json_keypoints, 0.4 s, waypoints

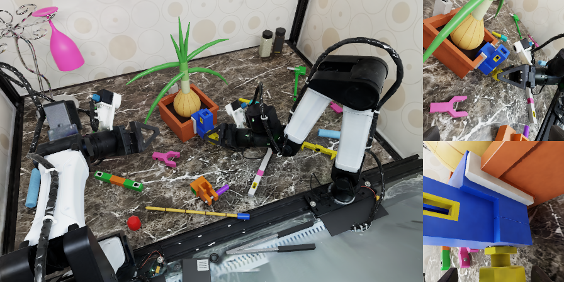R 285 -28 46, 58 71 -40, 19 -59 -79, 66. L 243 175 197, 40 -80 -45, -58 -60 55, 95. Camera -237 166 730, 59 -21 -78, -34 -94 0
{"right": {"points": [215.8, -114.0, 93.8, 277.1, -3.2, 80.0, 293.0, -53.4, 12.5]}, "left": {"points": [194.6, 271.0, 251.2, 209.8, 140.8, 228.8, 276.6, 209.8, 166.2]}}

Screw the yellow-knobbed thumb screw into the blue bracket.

{"right": {"points": [209.4, -95.3, 110.1, 272.4, 9.4, 66.7, 297.4, -71.7, 17.9]}, "left": {"points": [194.9, 271.1, 251.0, 209.8, 140.8, 228.9, 276.8, 209.6, 166.1]}}
